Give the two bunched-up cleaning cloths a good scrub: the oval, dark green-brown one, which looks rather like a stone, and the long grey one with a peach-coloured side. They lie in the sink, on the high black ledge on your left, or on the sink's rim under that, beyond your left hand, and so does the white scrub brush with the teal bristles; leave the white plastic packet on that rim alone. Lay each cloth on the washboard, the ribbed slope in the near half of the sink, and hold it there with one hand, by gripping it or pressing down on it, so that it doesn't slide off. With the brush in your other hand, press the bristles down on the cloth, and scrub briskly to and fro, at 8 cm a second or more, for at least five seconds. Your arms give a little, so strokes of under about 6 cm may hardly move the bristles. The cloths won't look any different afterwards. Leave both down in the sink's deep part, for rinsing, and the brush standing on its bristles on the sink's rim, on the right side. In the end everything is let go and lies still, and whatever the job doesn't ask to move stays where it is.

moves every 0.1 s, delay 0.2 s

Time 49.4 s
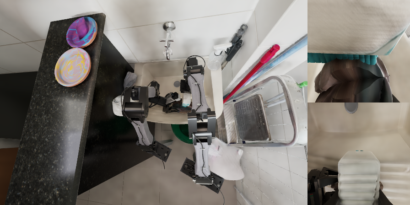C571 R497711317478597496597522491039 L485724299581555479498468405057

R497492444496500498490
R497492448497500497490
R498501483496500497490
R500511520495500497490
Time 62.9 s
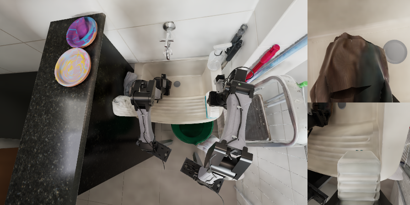C571 R528690297470595510595530496038 L458756344511586549598499479057

L500498503
L500498503
L500498502
L500498502
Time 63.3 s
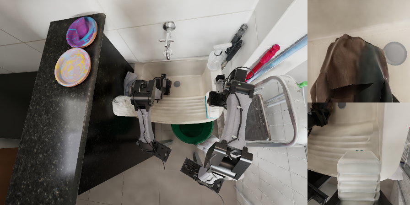C571 R528690297470595510595530496038 L458756345511586550598499479057

L500498503
L500499502
L500499502
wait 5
L500500499500500500536
L500500499500500500536
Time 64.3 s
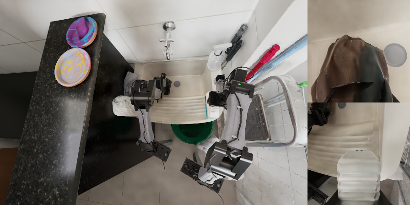C571 R528690297470595510595530496038 L458756346511586550598500479057

L500500499500500500530
hold
hold
hold
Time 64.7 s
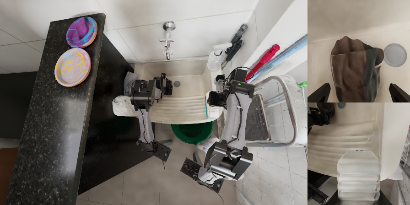C571 R528690297470595510595530496038 L458756346511586550598500479091

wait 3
L500488497
L500476494
L499453488
L498432484
L493423482498498503471
